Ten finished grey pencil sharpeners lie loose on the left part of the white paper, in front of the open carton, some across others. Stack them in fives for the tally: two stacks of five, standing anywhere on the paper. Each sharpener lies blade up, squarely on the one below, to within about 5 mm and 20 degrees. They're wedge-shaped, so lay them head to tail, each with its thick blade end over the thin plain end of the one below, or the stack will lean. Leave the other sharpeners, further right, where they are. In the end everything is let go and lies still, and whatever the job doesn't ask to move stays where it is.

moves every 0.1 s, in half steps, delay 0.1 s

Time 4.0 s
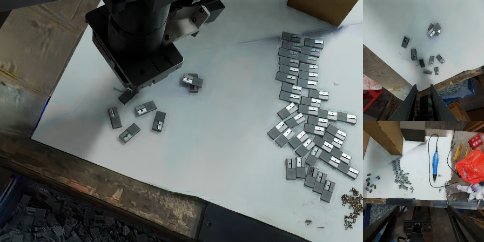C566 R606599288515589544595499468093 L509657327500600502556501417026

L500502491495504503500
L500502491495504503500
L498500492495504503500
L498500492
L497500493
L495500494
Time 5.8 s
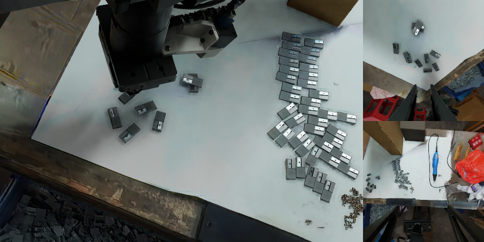C566 R606599288515589544595499468093 L510657326499600499515499401026

L482498486502578499500
L484496485501570497500
L488498488504564494500
L495500494505562491500
L497504495505562491500
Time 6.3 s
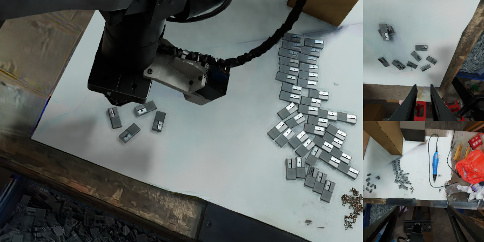C566 R606599288515589544595499468093 L507661323495600497475496403026

L502506499505562491500
L502508499505560491500
L501508502505560491500
L501508502505560491500
L503508501505560491500
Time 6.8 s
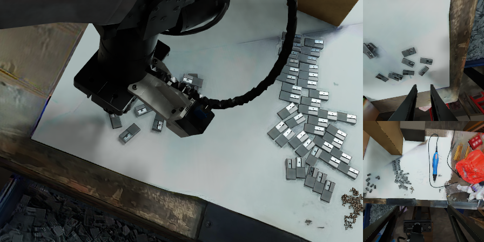C566 R606599288515589544595499468093 L506665322496600497440495420026

L501502502506544493500
L501502502504544494500
L501502502504546494500
L500500500504538494500
L497504499503540496500
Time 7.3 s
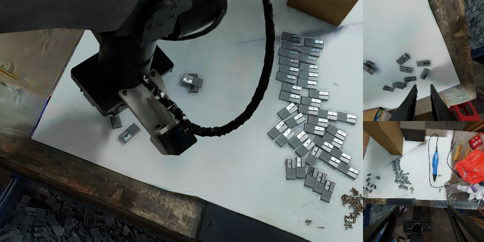C566 R606599288515589544595499468093 L507667322497600498422497438026

L497506499503546496500
L497506499503552496500
L495508498501556497500
L496504500502542499500
L495502498502528499500
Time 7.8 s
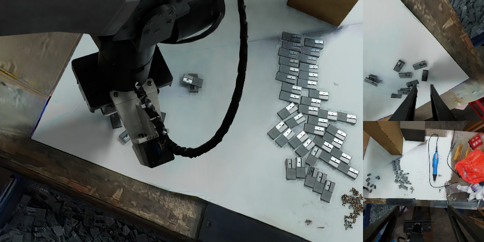C566 R606599288515589544595499468093 L507669322498600499408498462026

L495502498502514499500
L495502498502508499500
L492502497
L492502497
L495498498
